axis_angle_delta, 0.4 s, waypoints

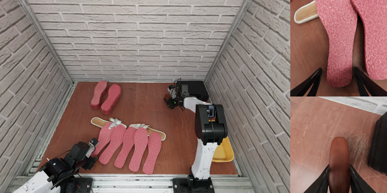R 511 -252 50, 57 23 -79, 37 -93 0, 43. L 152 249 23, 51 -6 -86, -49 -84 -23, 74. Camera -52 -57 802, 63 -1 -78, 0 -100 1

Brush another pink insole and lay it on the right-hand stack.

right position: 0.0 0.0 0.0; rotation: 0.07 -1.00 -0.03 0.1; gripper: 2.8
left position: -0.4 0.1 -0.4; rotation: -0.10 0.83 0.55 1.4; gripper: 4.5
